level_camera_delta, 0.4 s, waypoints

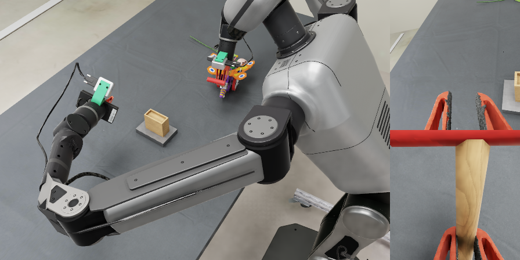R 86 860 1008, -18 87 -46, -94 -1 35, 13. L -258 744 804, 14 38 92, 89 35 -28, 18. Camera 983, 0 74 67, 100 0 0

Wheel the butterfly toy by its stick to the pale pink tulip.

R510499523501502498487 L500500500500500500501
